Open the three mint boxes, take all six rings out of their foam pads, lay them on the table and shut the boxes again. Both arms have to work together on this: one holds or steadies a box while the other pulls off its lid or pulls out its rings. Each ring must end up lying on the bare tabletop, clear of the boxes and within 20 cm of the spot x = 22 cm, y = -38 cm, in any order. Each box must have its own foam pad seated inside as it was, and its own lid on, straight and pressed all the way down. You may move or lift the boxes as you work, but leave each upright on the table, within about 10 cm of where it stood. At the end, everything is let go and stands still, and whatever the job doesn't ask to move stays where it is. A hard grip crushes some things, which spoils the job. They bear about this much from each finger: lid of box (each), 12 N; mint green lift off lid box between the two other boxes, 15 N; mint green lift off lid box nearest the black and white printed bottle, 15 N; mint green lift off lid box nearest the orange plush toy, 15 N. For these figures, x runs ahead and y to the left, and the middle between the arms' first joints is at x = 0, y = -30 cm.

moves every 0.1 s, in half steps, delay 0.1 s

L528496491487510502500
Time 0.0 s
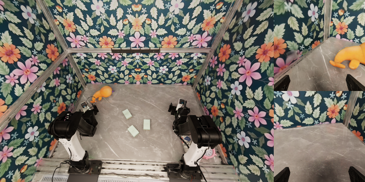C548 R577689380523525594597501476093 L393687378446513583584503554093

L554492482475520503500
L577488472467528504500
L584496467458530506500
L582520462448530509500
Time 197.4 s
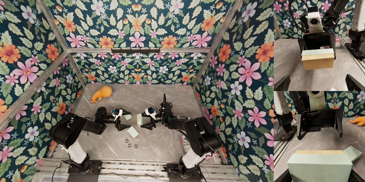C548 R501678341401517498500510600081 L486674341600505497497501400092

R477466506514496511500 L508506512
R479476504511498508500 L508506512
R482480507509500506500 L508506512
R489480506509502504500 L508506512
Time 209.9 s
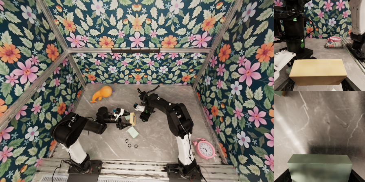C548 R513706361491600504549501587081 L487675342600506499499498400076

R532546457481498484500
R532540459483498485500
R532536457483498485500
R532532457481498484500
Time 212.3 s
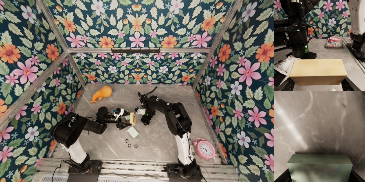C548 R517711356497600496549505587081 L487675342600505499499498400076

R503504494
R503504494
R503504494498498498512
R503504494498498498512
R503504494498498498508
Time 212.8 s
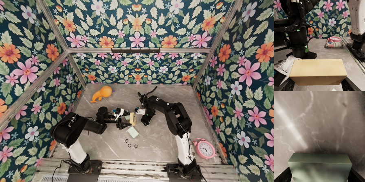C548 R517711356497600496549505587092 L487675342600505499499498400076

R505504497
R503504496
R503504496
R503486496
R503470496
R500454498
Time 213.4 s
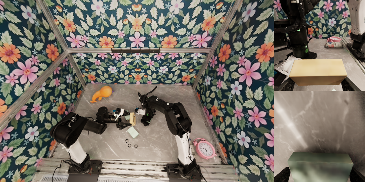C548 R517711356498600495548506587092 L487675342600505499499498400076

R497440506
R493432507506498509500
R492428500509496516500
R487428493513492531500
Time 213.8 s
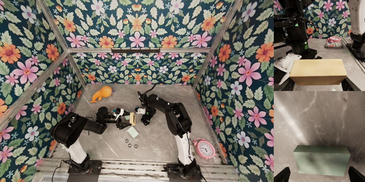C548 R517707355499600493548507587092 L487675342600505499499498400076

R479430490516490544500
R474438489519488552483
R466442496522486557483
R459442501525486562490
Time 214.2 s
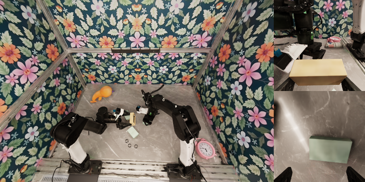C548 R517700351484599496544511589081 L487675342600505499499498400076

R455438504527484564500
R454434506528484566485
R452432505528484566485
R453430503530482567491
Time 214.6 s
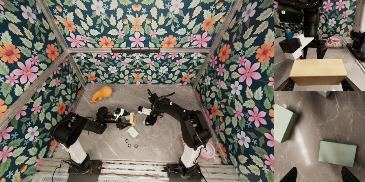C548 R514696348457590501535516592062 L487675342600505499499498400076

R453428503530482567500
R455426502530482567484
R457422502530482567485
R457420500532482567492
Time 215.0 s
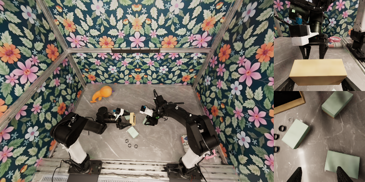C548 R511691346434575505526517595047 L487675342600505499499498400076

R460418499532482567500
R460416497534482567484
R462412497534482567484
R464410497534484567477
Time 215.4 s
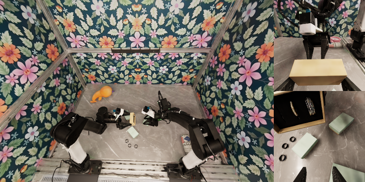C548 R507687343417555506517515597031 L487675342600505499499498400076

R466408496532484567485
R466412498532484567492
R466412498534482567500
R463420501531486551500
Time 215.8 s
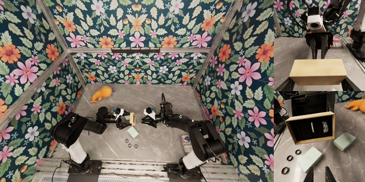C548 R502682342405529506510511599017 L487675342600505499499498400076

R463432501526488533500
R467436502522492522500
R474450497517492515500
R480466496512494510500
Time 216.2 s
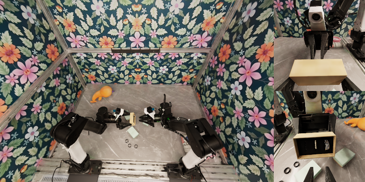C548 R499677343402518506507506600017 L487675342600505499499498400076

R480476498509496508500
R476480498509496506500
R476482500509498506500
R479480504511498506500
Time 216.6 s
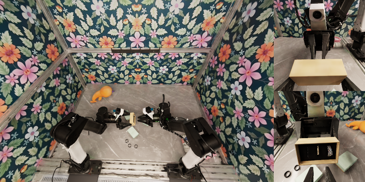C548 R496677342401517504505506600017 L487675342600505499499498400076

R485478505511500506500
R489476506511500506500
R491474506511500506500
R493474505511500506500
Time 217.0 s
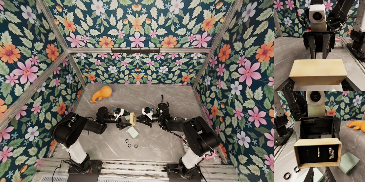C548 R495677342401517504505506600017 L487675342600505499499498400076

R493476505511500506500
R493476505511500506500
R493478503511498504500
R493478503511498504500
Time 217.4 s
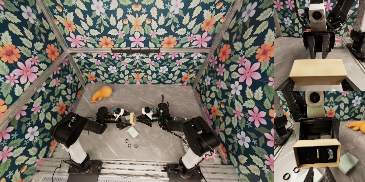C548 R495676342401516504505506600017 L487675342600505499499498400076

R493478503509498504500
R493478503509498504500
R493478503511498504500
R493478503511498506500
R493476503511498506500
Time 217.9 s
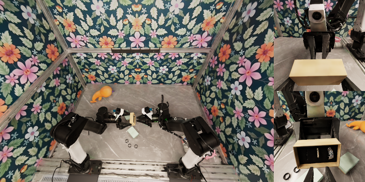C548 R495677342401517504505506600017 L487675342600505499499498400076

R493476503511498506500
R493476503511498504500
R493476503511498504500
R493476503511498504500
R493476503511498506500
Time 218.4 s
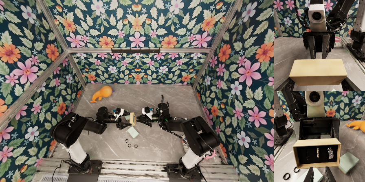C548 R495677342401517504505506600017 L487675342600505499499498400076

R493476503511498506500
R493476503511498506500
R493478503509498504500
R493480503509498504500
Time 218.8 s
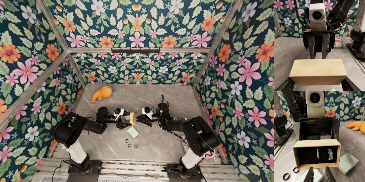C548 R495676342401516504505505600017 L487675342600505499499498400076

R493480503509498504500
R495480503509498504500
R495480503509498504500
R495480503509498504500
R495480503509500504500
R495480503509500504500
R495480503507500503500
R495480503507500503500
R495480503507500503500
R495480503507500503500
R495480503507500503500
R497482504507500503500
R500484502507500503500
R500488502
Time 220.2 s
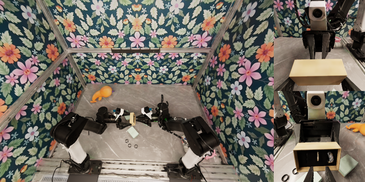C548 R494675343401515504504503600017 L487675342600505499499498400076

R500490500
R500492500
R500492500
R500492500
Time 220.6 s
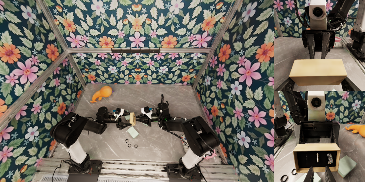C548 R494675343401515504504502600017 L487675342600505499499498400076

R500494500
R496494497
R493496497
R489496496
R486498497
R488500500
